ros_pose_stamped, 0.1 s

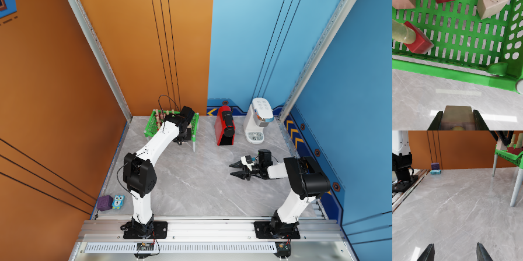R 264 -121 97, 1 100 -8, 100 -1 -3, 43. L 406 149 185, 37 5 -93, 4 -100 -4, 30. Camera -124 66 892, 64 0 -77, 0 -100 -1
right_pose: {position: {x: 0.2643, y: -0.1207, z: 0.0966}, orientation: {x: -0.529, y: -0.511, z: -0.474, w: 0.484}}
right_gripper: {position: 0.0428}
left_pose: {position: {x: 0.4055, y: 0.1492, z: 0.1847}, orientation: {x: -0.981, y: -0.018, z: -0.189, w: 0.024}}
left_gripper: {position: 0.0301}

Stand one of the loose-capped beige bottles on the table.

right_pose: {position: {x: 0.2646, y: -0.1207, z: 0.0969}, orientation: {x: -0.529, y: -0.512, z: -0.474, w: 0.483}}
right_gripper: {position: 0.0418}
left_pose: {position: {x: 0.3804, y: 0.1433, z: 0.1965}, orientation: {x: -0.976, y: -0.013, z: -0.218, w: 0.008}}
left_gripper: {position: 0.0000}
